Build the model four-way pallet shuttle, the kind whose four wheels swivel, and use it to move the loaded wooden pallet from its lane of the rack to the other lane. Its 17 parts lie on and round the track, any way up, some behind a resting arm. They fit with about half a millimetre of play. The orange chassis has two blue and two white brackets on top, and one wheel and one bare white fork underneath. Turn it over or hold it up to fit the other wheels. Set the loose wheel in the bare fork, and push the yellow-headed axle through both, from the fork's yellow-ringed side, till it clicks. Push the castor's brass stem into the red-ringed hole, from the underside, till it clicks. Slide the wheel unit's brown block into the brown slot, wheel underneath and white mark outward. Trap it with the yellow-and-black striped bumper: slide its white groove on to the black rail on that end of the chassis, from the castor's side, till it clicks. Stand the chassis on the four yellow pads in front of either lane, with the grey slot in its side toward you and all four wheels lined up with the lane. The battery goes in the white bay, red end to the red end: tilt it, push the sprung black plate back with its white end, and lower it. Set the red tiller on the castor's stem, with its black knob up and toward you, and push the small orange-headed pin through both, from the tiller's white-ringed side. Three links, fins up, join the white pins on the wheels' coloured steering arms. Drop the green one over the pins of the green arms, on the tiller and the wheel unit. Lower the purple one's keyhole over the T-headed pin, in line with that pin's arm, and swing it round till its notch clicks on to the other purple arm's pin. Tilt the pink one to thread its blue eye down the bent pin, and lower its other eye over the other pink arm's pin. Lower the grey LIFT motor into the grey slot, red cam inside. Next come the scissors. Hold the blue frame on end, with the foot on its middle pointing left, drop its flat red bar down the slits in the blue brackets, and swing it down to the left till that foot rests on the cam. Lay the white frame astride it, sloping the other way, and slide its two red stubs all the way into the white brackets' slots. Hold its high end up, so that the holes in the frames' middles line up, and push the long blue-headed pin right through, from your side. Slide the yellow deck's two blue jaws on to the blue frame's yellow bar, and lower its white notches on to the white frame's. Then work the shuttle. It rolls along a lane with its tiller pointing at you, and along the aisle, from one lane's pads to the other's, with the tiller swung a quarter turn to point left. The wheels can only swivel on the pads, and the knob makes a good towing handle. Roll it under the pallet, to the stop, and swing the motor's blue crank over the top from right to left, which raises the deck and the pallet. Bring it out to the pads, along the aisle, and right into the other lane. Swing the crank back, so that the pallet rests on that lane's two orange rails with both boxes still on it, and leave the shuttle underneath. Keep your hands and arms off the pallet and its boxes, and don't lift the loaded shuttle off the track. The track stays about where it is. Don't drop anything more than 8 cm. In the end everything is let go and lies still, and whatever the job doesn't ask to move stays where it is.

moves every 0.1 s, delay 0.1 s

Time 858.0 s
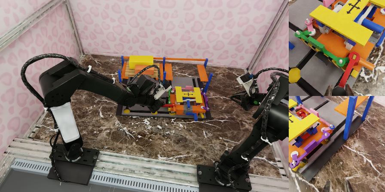C547 R604653389451559564579500561019 L525663390566565538551499414017

L499500508
L498500506
L498500504
L498500504
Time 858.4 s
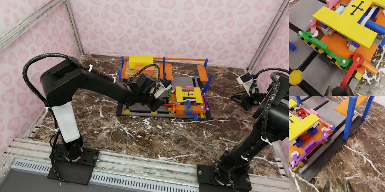C547 R604653389451559564579500561019 L526663392566565538550499414017

L498500504
L498500504
L498500503
L498500503
